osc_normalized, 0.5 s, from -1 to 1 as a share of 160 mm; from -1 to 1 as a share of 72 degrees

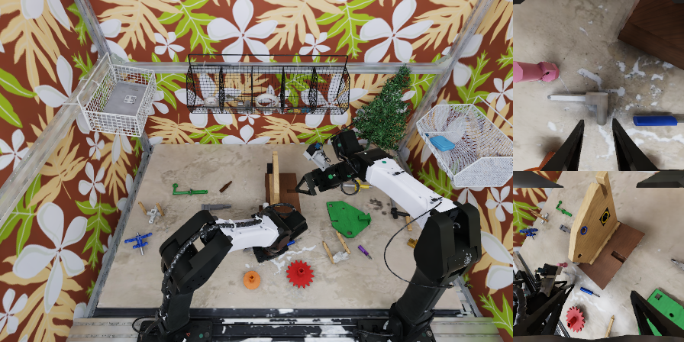R 390 -87 187, 25 57 -78, 57 -74 -36, 91. L 240 49 25, 25 11 -96, 38 -93 -1, 35. Camera -125 85 874, 64 -1 -77, -1 -100 0

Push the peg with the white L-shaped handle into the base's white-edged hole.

[0.000, 0.000, 0.000, 0.000, 0.000, 0.000, -1.00, -0.003, 0.006, -0.007, 0.000, 0.000, 0.000, 0.26]
